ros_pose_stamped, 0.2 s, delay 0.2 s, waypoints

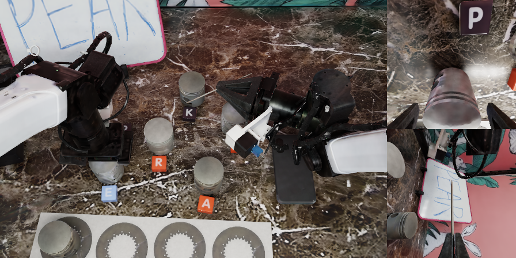R 390 -40 156, 37 93 -1, 6 -1 100, 2. L 290 190 57, -2 0 -100, 0 -100 0, 81. Camera 5 0 713, 48 2 -88, 1 -100 -2
right_pose: {position: {x: 0.3896, y: -0.0397, z: 0.1557}, orientation: {x: 0.152, y: 0.693, z: 0.696, w: 0.111}}
right_gripper: {position: 0.0023}
left_pose: {position: {x: 0.2899, y: 0.1905, z: 0.0571}, orientation: {x: -1.000, y: -0.002, z: 0.009, w: 0.002}}
left_gripper: {position: 0.0805}

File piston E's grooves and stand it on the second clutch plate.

right_pose: {position: {x: 0.3887, y: -0.0392, z: 0.1553}, orientation: {x: 0.153, y: 0.694, z: 0.695, w: 0.110}}
right_gripper: {position: 0.0000}
left_pose: {position: {x: 0.2897, y: 0.1913, z: 0.0570}, orientation: {x: -1.000, y: -0.003, z: 0.008, w: 0.001}}
left_gripper: {position: 0.0392}
